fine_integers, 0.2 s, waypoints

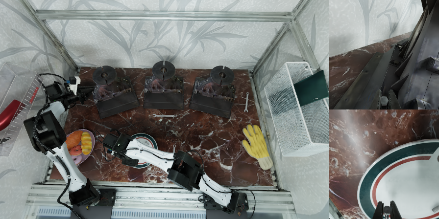R 180 127 42, -1 -1 -100, 99 -17 -1, 10. L 541 392 93, 60 -78 -18, -75 -62 23, 10. Camera 28 -32 927, 43 2 -90, 3 -100 -1
18043,12660,4235,-24027,-20221,229,985,54063,39163,9265,18712,-6698,13952,967

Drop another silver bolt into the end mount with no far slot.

17733,12228,5524,-24058,-20198,313,0,54263,39168,9865,18467,-6965,14164,0
